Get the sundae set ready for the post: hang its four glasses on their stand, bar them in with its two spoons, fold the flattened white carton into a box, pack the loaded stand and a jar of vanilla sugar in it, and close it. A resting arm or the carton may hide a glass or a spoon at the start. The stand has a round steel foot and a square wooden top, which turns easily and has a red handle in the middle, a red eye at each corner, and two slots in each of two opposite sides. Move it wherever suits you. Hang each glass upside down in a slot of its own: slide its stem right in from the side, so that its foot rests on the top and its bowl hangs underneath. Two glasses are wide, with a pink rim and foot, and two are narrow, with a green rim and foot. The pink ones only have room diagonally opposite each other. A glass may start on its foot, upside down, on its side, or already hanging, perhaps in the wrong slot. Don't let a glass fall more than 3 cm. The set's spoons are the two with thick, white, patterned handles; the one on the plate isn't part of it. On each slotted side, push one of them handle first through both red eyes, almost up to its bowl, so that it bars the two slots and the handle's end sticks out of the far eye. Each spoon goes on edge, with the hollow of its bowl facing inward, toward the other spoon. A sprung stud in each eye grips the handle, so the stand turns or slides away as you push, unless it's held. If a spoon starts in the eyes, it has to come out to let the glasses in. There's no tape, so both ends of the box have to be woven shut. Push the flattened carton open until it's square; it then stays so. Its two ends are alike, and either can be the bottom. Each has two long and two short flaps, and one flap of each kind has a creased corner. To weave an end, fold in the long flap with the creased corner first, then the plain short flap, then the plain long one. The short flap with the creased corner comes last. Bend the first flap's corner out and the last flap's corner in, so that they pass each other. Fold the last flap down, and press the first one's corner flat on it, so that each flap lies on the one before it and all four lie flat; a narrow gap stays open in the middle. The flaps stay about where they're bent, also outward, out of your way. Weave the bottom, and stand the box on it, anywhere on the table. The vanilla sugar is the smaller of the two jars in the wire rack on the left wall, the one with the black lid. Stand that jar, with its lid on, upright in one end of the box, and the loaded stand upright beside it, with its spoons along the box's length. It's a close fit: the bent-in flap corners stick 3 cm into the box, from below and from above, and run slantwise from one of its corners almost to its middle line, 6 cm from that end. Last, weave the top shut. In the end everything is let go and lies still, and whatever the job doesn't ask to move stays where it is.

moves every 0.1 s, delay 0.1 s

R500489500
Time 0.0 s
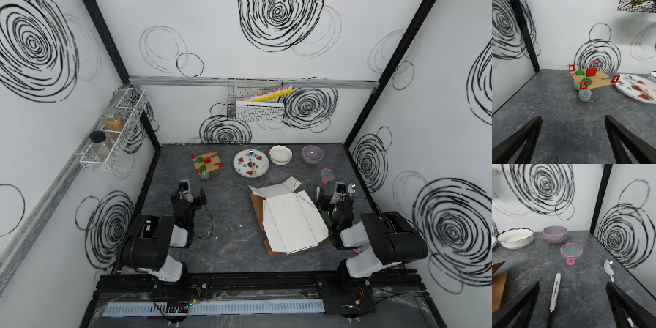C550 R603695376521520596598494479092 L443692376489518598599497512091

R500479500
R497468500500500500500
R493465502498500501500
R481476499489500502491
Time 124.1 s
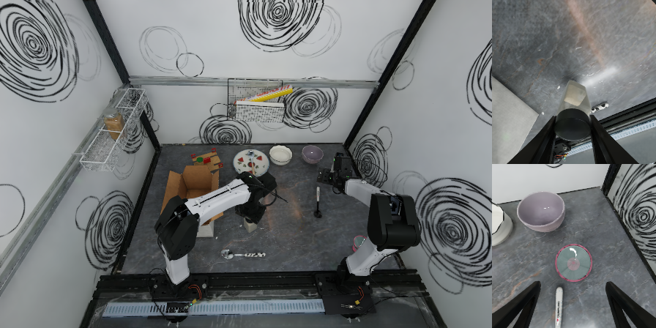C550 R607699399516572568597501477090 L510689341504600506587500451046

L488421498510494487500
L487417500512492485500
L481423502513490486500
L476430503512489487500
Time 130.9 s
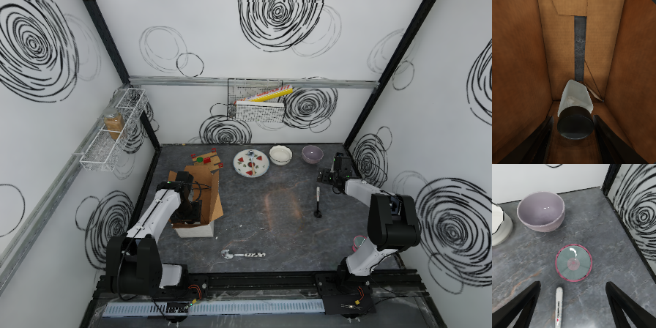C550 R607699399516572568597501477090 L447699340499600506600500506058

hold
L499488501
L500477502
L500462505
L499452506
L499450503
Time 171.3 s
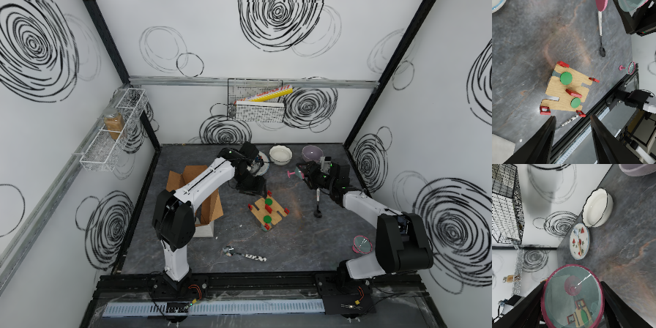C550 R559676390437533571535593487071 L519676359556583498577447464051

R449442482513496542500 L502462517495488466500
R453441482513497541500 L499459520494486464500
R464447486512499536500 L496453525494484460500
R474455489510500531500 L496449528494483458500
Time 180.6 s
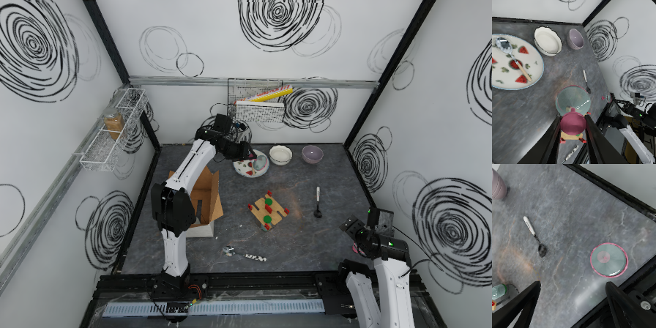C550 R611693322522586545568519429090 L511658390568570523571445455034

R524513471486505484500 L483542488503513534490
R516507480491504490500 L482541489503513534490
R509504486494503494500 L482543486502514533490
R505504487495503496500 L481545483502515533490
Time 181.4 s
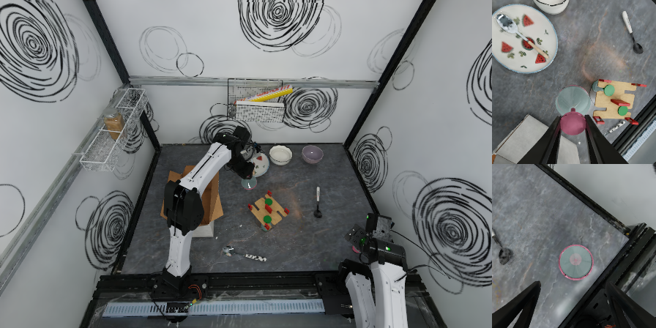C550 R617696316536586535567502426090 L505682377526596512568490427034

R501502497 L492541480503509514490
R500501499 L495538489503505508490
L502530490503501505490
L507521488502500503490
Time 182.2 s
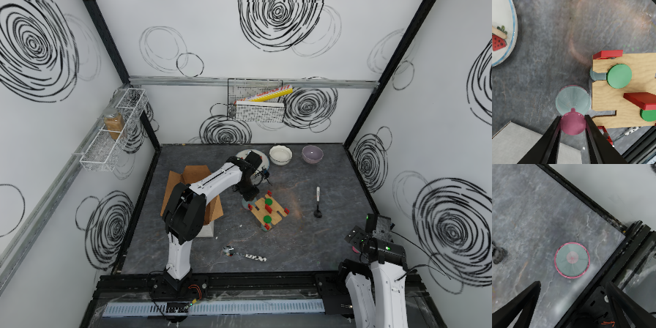C550 R618696315537587533566501425090 L510696366519597513559499419033

L493505495498496504490
L491506495497496504490
L491506494497496504490
L491506494497496504490
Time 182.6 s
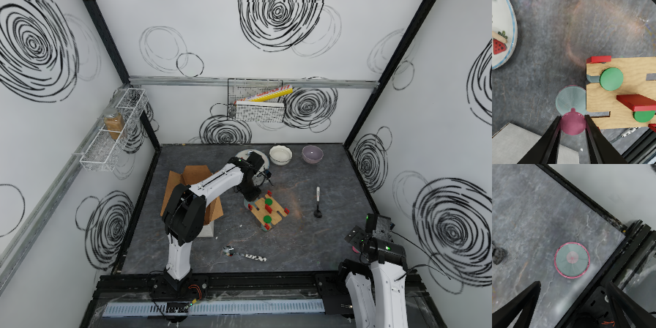C550 R618696315537587533566501425090 L511696366520597513559499420033

L492505494497497504490
L493503495498498503490
L496502496
L497501498
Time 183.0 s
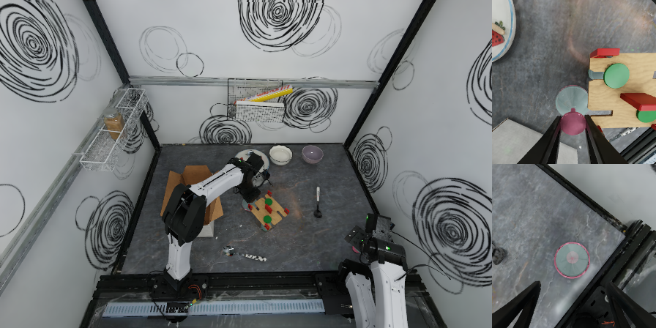C550 R618696315537587533566501425090 L509698365516598512562500421033

hold
hold
hold
hold
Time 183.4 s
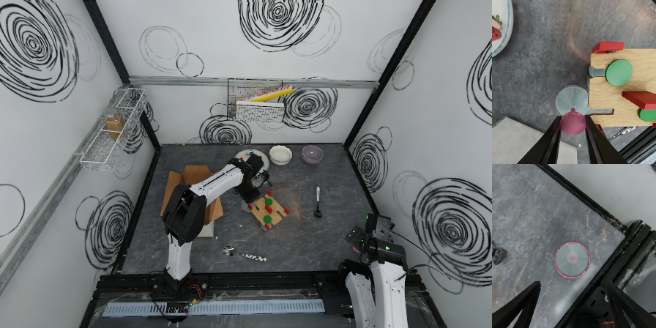C550 R618696315537587533566501425090 L509698365516598512562499421033

L504499497
L507499494
L508499491
L510499489500500501490
L510500488
L510500489
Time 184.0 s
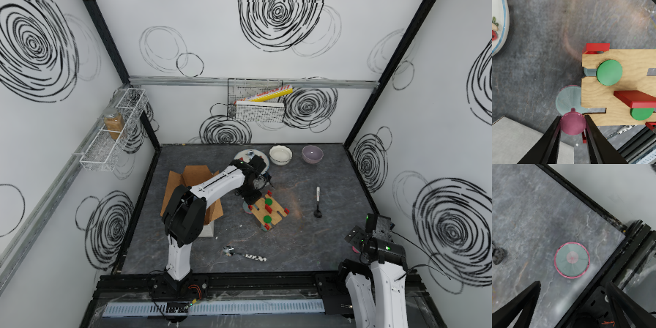C550 R618696315537587533566501425090 L511697362515598512561500421033

L511500488501501500490
L512500486500503500490
L514501484500504500490
L515501484500505500490
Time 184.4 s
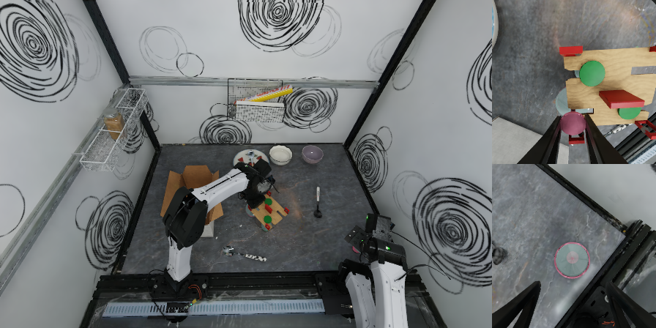C550 R618696315537587533566501425090 L515697358515598512559500419033

L512504487500503500490
L508507491
L505506497
L503504500
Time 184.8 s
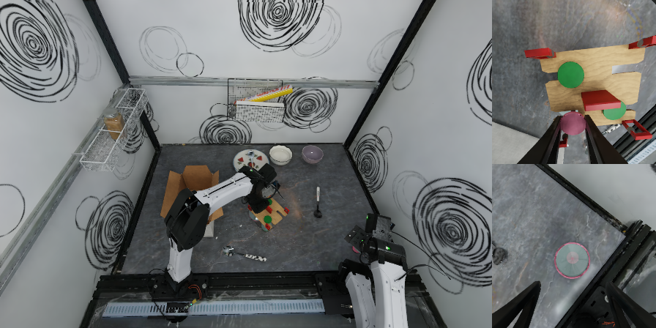C550 R618696315537587533566501425090 L518698354515598510557500418033

L503502501
L503502501
L503502501
L503502501
L502502501
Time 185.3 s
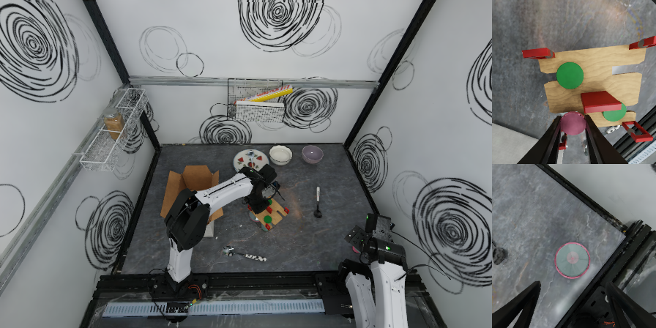C550 R617696315536587533566501425090 L518698354516598511557500418033

L502502501
hold
hold
hold
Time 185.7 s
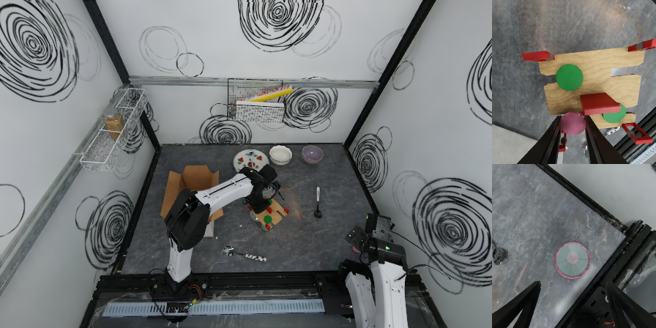C550 R617696315536587533566501425090 L518698354516598511557500418033

hold
R503507503
R506513507
R511524510
R512531513
R512528514500497499500
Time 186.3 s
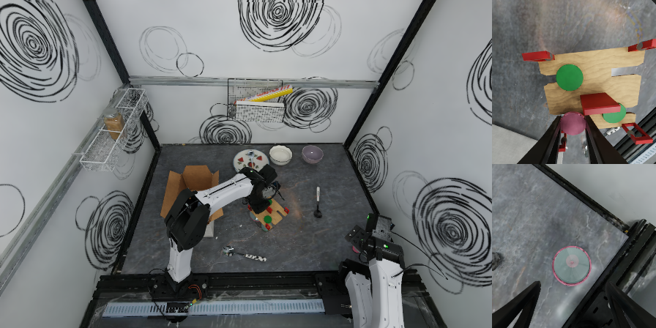C550 R620702316537588531563501423090 L518698354516598511557500418033

R510521515502496498500
R509514514503496498500
R508512511502497498500
R505508508501497499500
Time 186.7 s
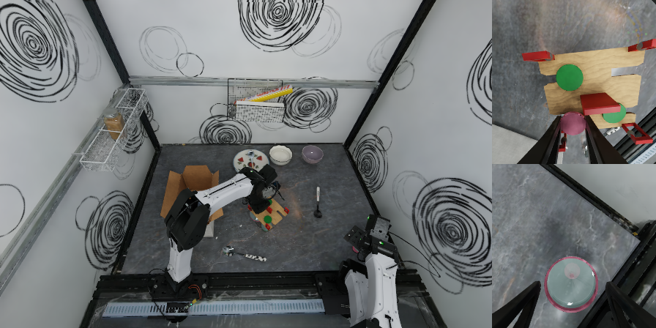C550 R623707320537587532564501423090 L518698354516598511557500418033

R502506504501497499500
R500504502
R499504500
R499504499
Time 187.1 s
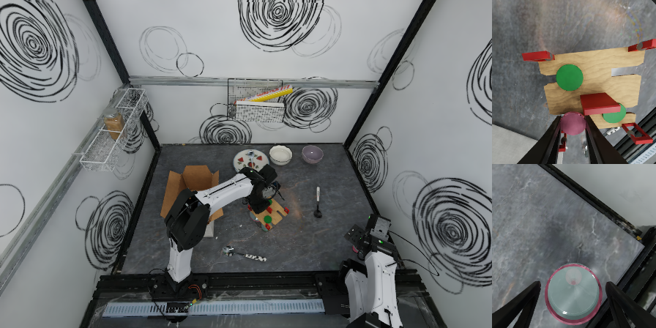C550 R624708321537587534565502424090 L518698354516598511557500418033

R499504499
R499503499
R500502499
hold
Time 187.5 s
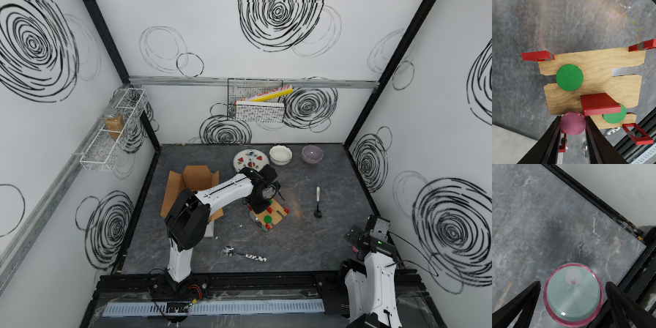C550 R623709321536587534566502425090 L518699354516598511557500418033

hold
hold
hold
R500500500500500500495
R500500500500500500495
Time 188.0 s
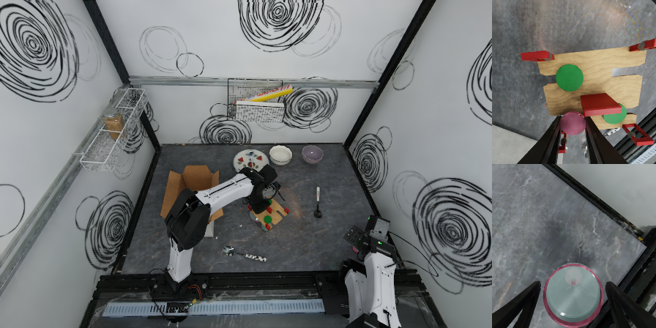C550 R623709321536587534567501425089 L518699354516598511557500418033

R500500500500500500490
R500500500500500500490
R500500500500500500490
R500500500500500500490
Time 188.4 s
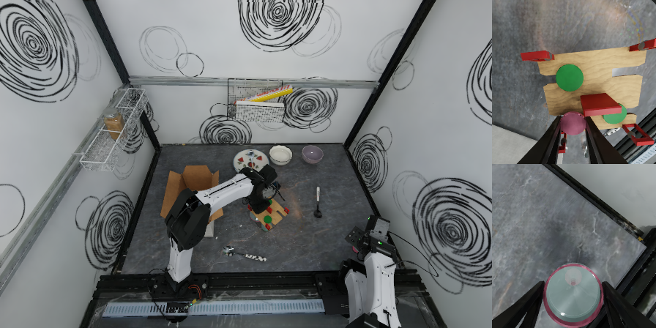C550 R623709321536587534567501425075 L518699354516598511557500418033

R500500500500500500490
R500500500500500500490
R500500500500500500490
R500500500500500500495
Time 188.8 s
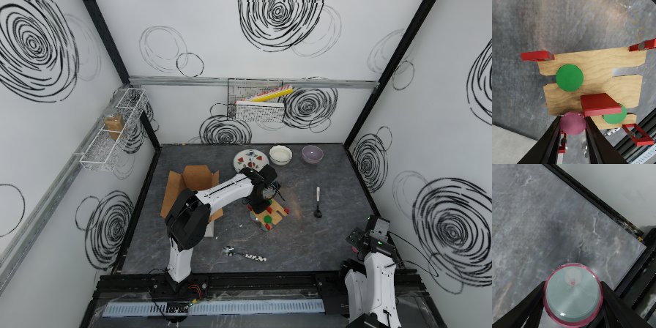C550 R623709321536587534567501425070 L518699354516598511557500418033

R500500500500500500495
R500500500500500500495
R500500500500500500505
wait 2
R500489500 L500499500500501500514
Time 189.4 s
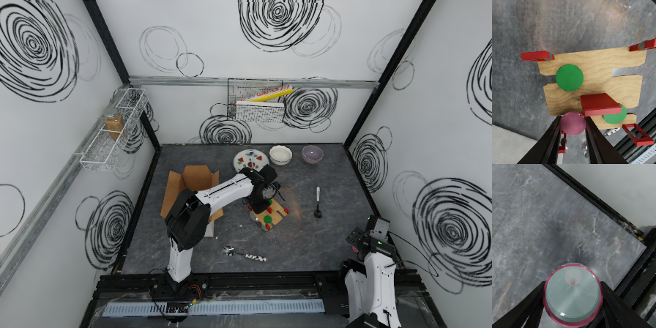C550 R623709321536587534567501425070 L518699354516598511557500418033

R500479500 L500499500500501500510
R498466500 L500499500500501500507
R498457502501500501500
R488461505503498507500
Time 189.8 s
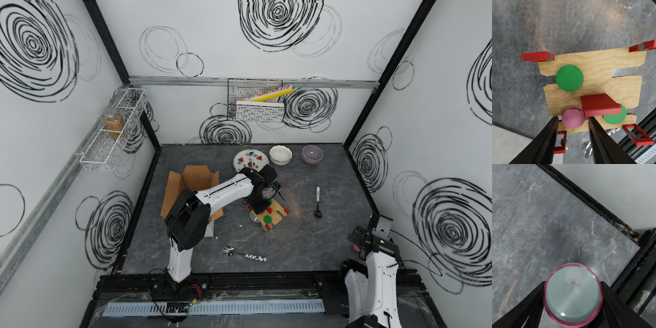C550 R624701322537586536567502425070 L518699354516598511557500418044

R478470506504496513500
R464476510507493522500 L499489499
R454476514510492527500 L499478499
R448473519512491531500 L499467499499499499500
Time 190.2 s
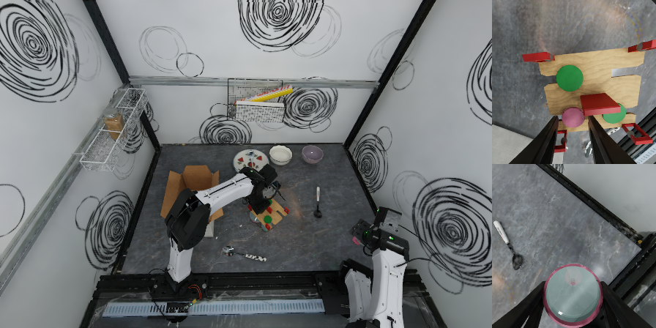C550 R616692325522587544570517431071 L519696355516598512557500418044

R445471521514490533500 L498464497498499498500
R443470522514489535500 L497469494492496492500
R441468522515489535500 L498475490486493485500
R440466523515488535500 L501475489480488476504
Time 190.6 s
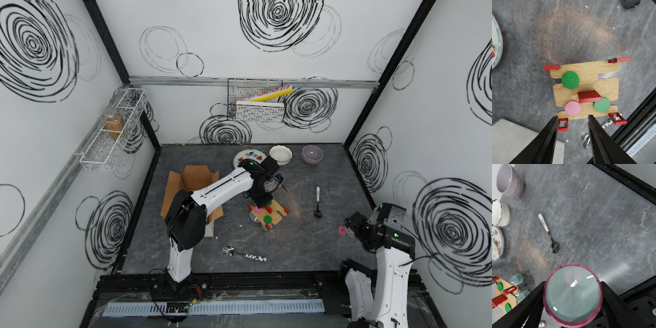C550 R602685331492582556567546441071 L520688355522597509558495418044

R441464523516488535500 L504468490478485468500
R443460525517489535500 L508463488476484463505
R445457527518489535500 L512462486476484460500
R445457526518489535500 L516461487475484459500
